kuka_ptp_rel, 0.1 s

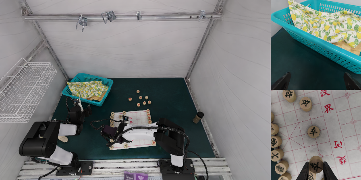R joints 71 106 68 -44 24 80, 182 17 50, 42 -1 -91, -17 -98 -7, 25. L joints -1 89 21 43 -13 -7, 376 330 79, 88 21 -42, 24 -97 1, 93. Camera -127 -52 872, 64 -1 -77, -2 -100 0

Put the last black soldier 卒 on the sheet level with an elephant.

R: PTP_REL {A1 -0.06, A2 0.67, A3 0.00, A4 -0.05, A5 -0.15, A6 -0.04}
R: GRIP(20.1)
